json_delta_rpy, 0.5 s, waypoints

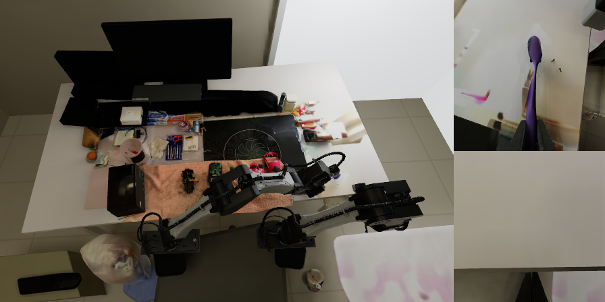R 128 -517 -54, 60 4 -80, 6 -100 -1, 2. L 198 -369 33, 24 -65 -72, -94 -33 -2, 11. Camera -148 12 968, 48 -2 -88, -4 -100 0

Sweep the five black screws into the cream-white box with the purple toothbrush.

{"right": {"position": {"x": 0.2, "y": 0.3, "z": 0.2}, "rotation": {"roll": 0.0, "pitch": -0.1, "yaw": 0.1}, "grip": 0.00}, "left": {"position": {"x": -5.1, "y": 15.4, "z": -14.3}, "rotation": {"roll": 4.8, "pitch": 1.4, "yaw": 0.1}, "grip": 0.00}}
